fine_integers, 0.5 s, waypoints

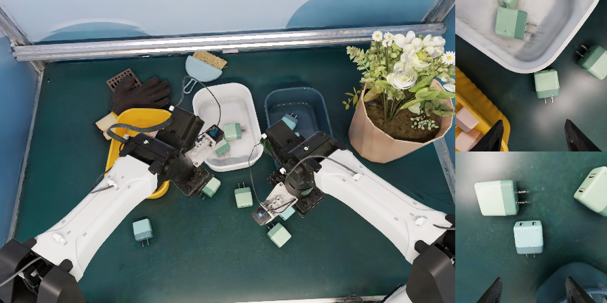R 264 -124 94, -2 -1 -100, 80 59 -2, 62. L 323 101 114, 20 -18 -96, -73 -68 -2, 62. Camera 73 20 847, 38 0 -92, -5 -100 -2
26394,-12381,9363,-14089,-27940,199,6236,32340,10115,11435,27796,-12128,3880,6227

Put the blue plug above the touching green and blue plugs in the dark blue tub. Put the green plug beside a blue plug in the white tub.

25395,-12066,6803,-13368,-28381,98,6340,31562,7901,7210,28646,-9896,3758,6322
